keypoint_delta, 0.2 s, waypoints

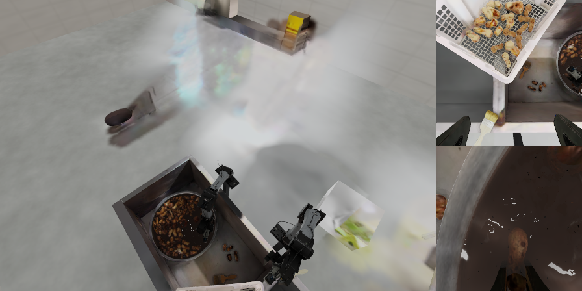R -90 1722 406, -2 95 -30, -100 1 10, 19. L 256 1135 91, -39 87 -29, -63 -2 78, 92. Camera 1447, 0 80 60, 100 0 0

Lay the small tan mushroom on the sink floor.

R496466497494500498503499497 L500500500500499500500499500
